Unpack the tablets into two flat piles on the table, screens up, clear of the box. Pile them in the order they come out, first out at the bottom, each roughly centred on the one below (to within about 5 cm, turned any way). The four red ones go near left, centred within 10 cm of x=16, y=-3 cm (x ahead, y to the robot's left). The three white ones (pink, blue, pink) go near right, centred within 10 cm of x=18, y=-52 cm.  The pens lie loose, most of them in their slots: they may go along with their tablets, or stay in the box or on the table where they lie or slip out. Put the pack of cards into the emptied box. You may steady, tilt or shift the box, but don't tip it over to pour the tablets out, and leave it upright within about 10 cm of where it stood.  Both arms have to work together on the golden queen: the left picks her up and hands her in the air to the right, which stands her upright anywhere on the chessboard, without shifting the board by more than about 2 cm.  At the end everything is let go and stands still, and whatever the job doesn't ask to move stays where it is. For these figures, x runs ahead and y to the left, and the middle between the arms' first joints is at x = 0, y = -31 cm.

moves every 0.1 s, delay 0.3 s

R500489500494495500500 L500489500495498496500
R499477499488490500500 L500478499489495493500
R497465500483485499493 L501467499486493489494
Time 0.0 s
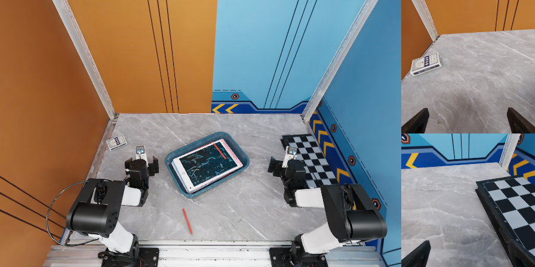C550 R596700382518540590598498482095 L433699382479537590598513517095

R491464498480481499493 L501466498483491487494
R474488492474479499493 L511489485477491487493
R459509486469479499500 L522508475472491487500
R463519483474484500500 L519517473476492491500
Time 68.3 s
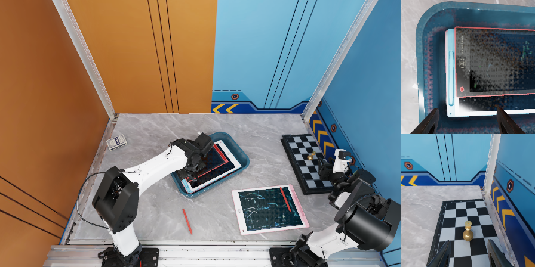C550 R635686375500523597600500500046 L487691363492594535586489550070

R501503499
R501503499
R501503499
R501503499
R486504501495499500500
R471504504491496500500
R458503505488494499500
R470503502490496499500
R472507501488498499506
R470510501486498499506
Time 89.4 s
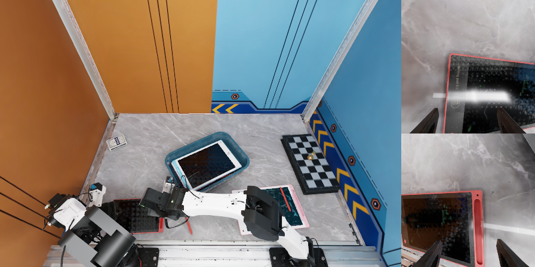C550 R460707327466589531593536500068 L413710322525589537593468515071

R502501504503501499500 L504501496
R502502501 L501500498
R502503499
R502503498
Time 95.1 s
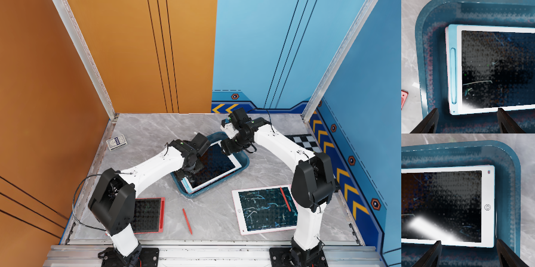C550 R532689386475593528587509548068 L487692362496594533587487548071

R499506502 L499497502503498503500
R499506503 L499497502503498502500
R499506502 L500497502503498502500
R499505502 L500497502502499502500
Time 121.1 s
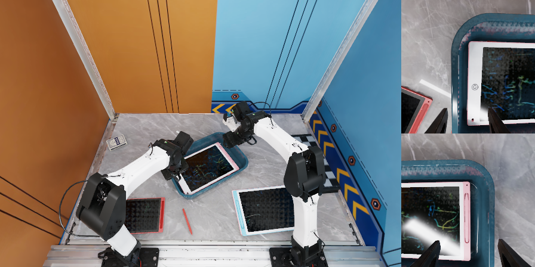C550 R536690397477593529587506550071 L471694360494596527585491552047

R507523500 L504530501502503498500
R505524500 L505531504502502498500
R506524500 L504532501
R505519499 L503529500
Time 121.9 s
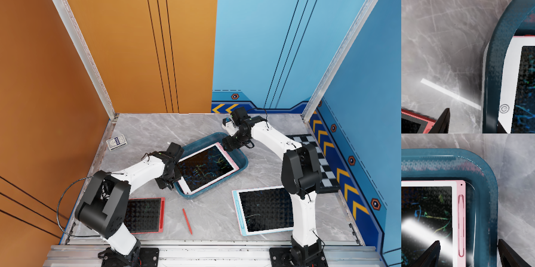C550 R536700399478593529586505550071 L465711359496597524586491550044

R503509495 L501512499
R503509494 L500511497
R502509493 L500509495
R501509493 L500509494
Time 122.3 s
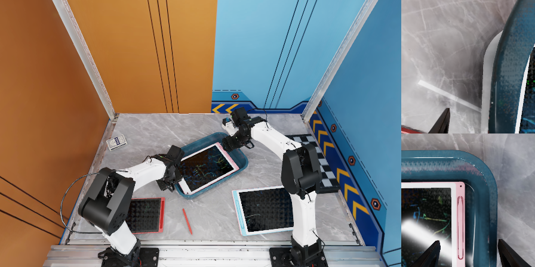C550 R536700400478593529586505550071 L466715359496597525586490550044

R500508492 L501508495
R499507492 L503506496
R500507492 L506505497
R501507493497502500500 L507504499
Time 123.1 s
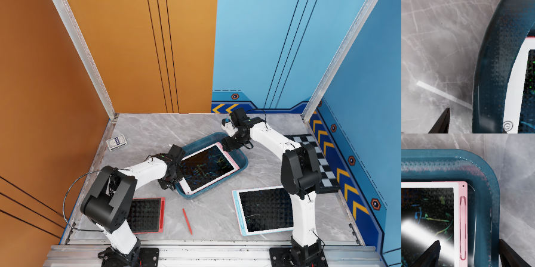C550 R536701399478593530587504550071 L467715361497597525586490550044

R500503495 L504502498
R499500497 L504502498
R499499498 L504502498
R499498499 L502502499
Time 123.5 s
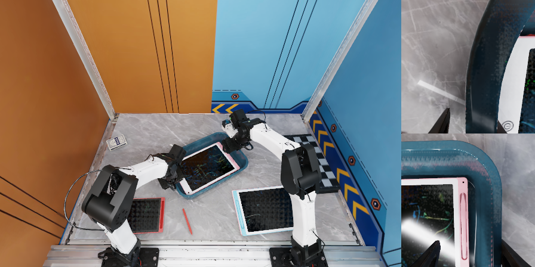C550 R536703398479594528587505548071 L467715361496597525586491550044

R498498499 L501502499
R499498498 L501502499
R499498499 L501502498
R499498499 L500502498
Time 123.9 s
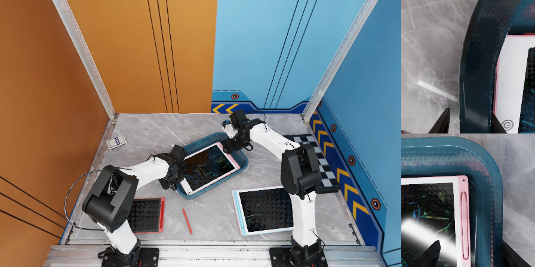C550 R536703398480594528588505548071 L468715360496597525586491550044

R499498499 L500503498
R499498499 L500502498
R499498499 L500502498
R499498499 L500502498
R499498499 L500502498
R502497500 L497499496
R505496502 L493495494
R507487503 L492482494
R508478504 L492468494
R507465505 L492445495
R506456506 L494422501
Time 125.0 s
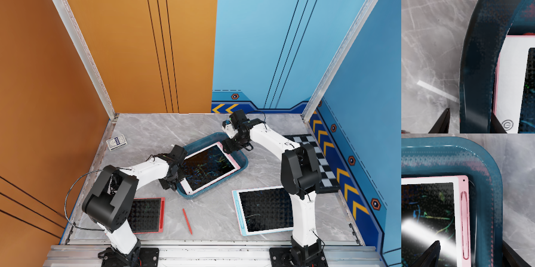C550 R536703398479594528587505548071 L468715360496597525586491550044

R506450506503500500500 L495416504504500499500
R509449504 L492422498
R511459501 L488445490
R512470500500501497500 L487461487497501503500
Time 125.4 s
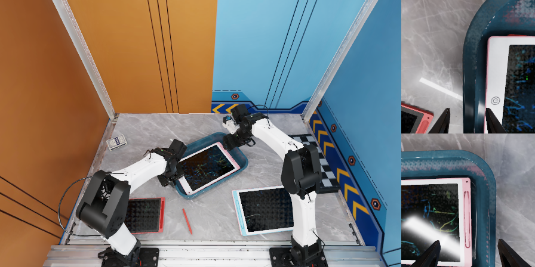C550 R536694398477594526587507549071 L469702360497597525586490550044

R507494492499501497500 L501480491500500503513
R502510487498502498500 L516490497503500503513
R498519483499502499500 L526496503507499503508
R496509491 L519496507507498502500
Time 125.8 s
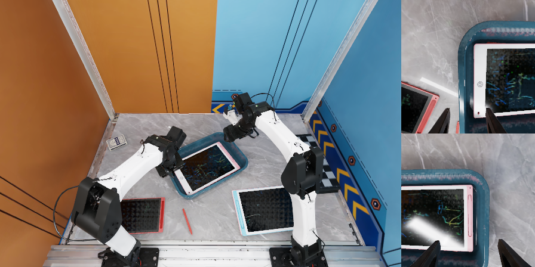C550 R536681398476593528586508550071 L469688360497597525586490550046

R494499498506502503500 L513494513508495502515
R495494504508502503500 L510491515509495501515
R496496503507503503500 L510491515509495502508
R496497503506502502500 L511491513509496501500
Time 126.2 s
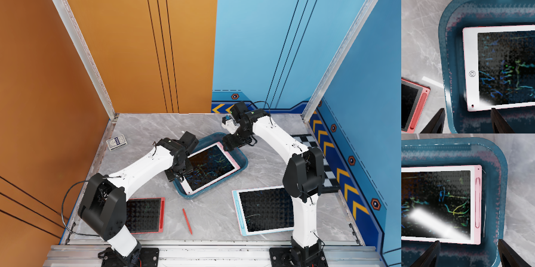C550 R535689390478596519586510550071 L478691357496597524588492547059

R496497504505502502500 L508489513509496501500
R498496505505502502500 L504487514509496501500
R499496505505503501500 L503487514508497501500
R500495504506503501500 L503487513508497501500
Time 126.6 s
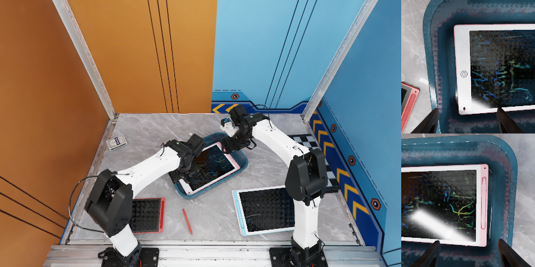C550 R533690388476595521586511550071 L483694358495596527587492548070

R499495504506503501500 L503488512507497501500
R500495504506502501500 L503487512507497501500
R501493507506502501500 L500486512506497501500
R502492509505502501500 L498485511506498500500
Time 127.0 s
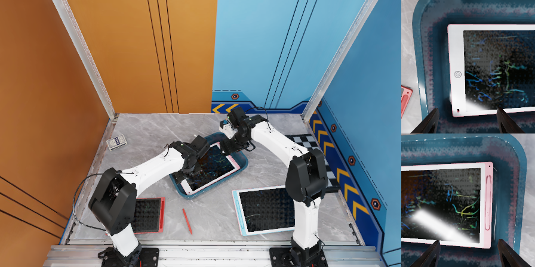C550 R531692386475595520586512550071 L485694359494596529587491549070

R503491509505503500500 L496485510506498500500
R503492509505503500500 L495485510506498501500
R503492509505502500500 L494485509505498501500
R504492509505502500500 L494485509505498501500
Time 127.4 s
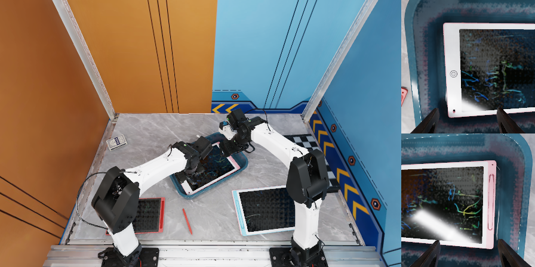C550 R531692385474594520585513550071 L487695360493595530587491549070

R504493507504502499500 L495486507504498501500
R504496506503502499500 L495489504503499501500
R504499504 L496493501
R503501502 L497495500
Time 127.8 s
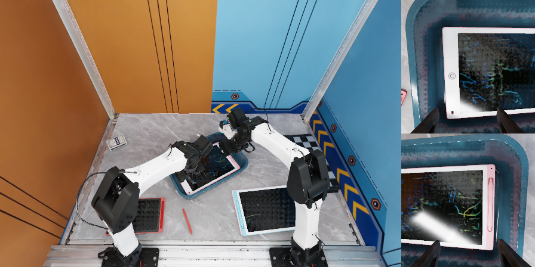C550 R530691386473594523586512550071 L487693361493594532586490549070

R502501501 L498496500
L499496500
L500498501
hold
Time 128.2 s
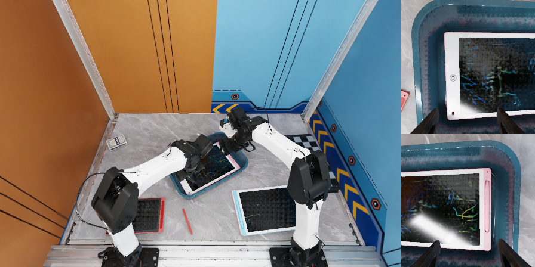C550 R531690387474593525586511549071 L486692362492594534586490550070

hold
hold
R496512508502504500514 L494510509503495503515
R493522517505509499514 L488520516505490507515
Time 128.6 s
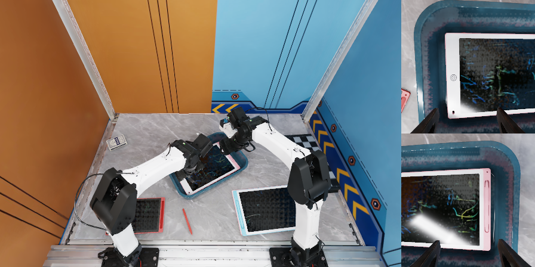C550 R531690387474593525586511549071 L486691362492594534586489550070

R493522516505508499508 L489520515505491506509
R492529516505508498510 L490531514503491508510
R489535514504506497510 L492534511502491508510
R489540512503506497506 L492537510501492508506
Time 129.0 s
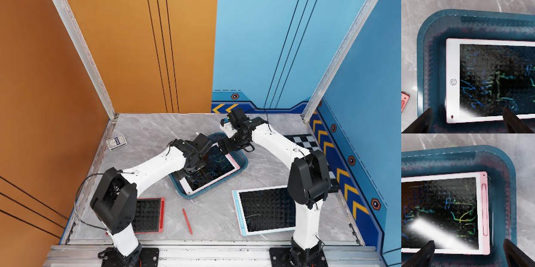C550 R531691390475592530589509545084 L485691364489592537584489553084

R491536509501504497500 L493531505500494506500
R494532505500503497500 L495527502500496505500
R494528504500502497500 L497525501499497504500
R494529501500501496500 L497527500498498504500
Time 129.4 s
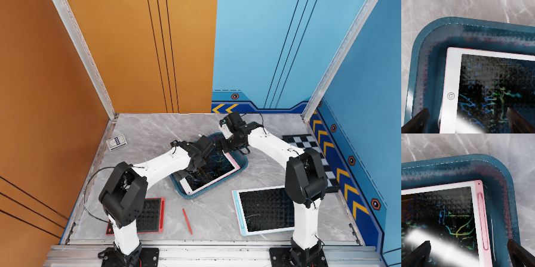C550 R529698393479591536592506539094 L483698369480590539581492559094

R494531499499500496500 L498528498497498504500
R495531498498499496500 L498527497497499503500
R496529498498500496500 L498525497497499503500
R496528499498500496500 L498526496497499503500
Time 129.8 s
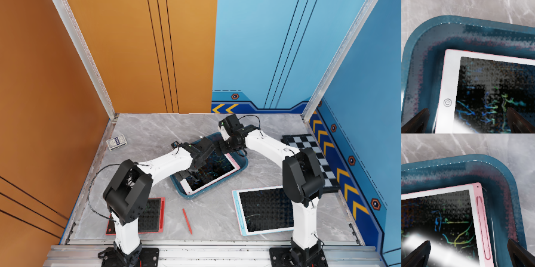C550 R528700395480590539592504538094 L484701370479589540580492560094

R496528498498500496500 L498526496497499504500
R496526497498499496500 L497523495497499504500
R497524497497499497500 L496520495497499504500
R497522497497499497500 L496518494497500503500
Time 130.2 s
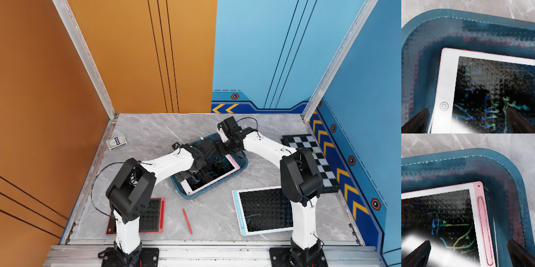C550 R528703395481590540593502538094 L484703371479589540579492560094

R497521497497499497500 L496517494497500503500
R497521497497499497500 L496517493497500503500
R497520497497499497500 L496517493497500503500
R498518497497499498500 L497515494497500503500
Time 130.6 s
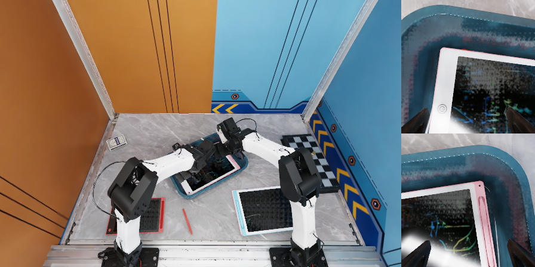C550 R527704395482590540593502538094 L484705371478589540579492561094

R499510498 L499510496
R500502500 L500503499
hold
hold
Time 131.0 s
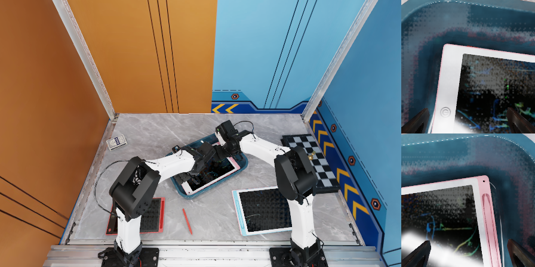C550 R527709394484591537592501538094 L483709369476590537579496561094

hold
R500506497 L500506497
R499513495 L499513495
R500515495 L499516495
R499511497500500499500 L501515497500501500500
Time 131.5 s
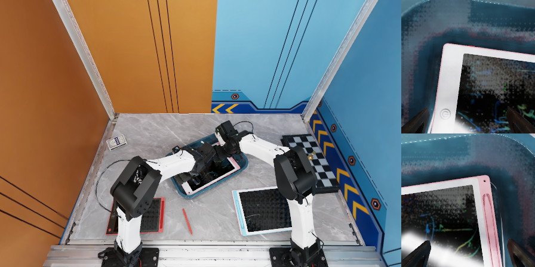C550 R527709394484591538592501538094 L483709370476589538579496561094

R499509498499500502500 L501512497
R501512495496500504500 L500513494498502499500
R500510495495500504500 L500511493497502499500
R502509494494500503500 L499509492496502498500
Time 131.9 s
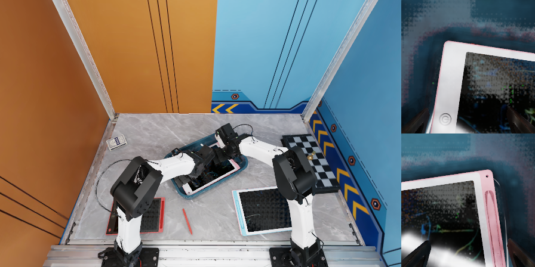C550 R527712394483591538592501538094 L482712369475589539578494562094

R501508493494500501500 L501508493495502499500
R500507494494500501500 L502507493494502499500
R499507493495499501500 L505506494495502498500
R498506493494499502500 L507505496495502497500
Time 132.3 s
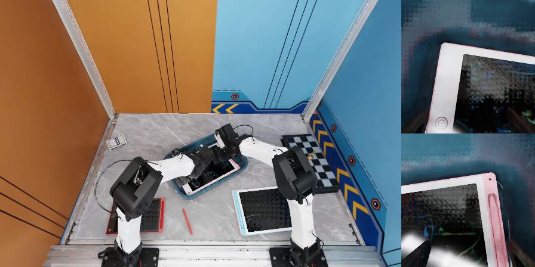C550 R526713394480590538592504539094 L483712370476587542578491562094

R495506492494498502500 L510504498497503496500
R493505491494498503500 L512503500498503495500
R491504490494498503500 L514502501498503494500
R489504490494497504500 L515500503499503493500
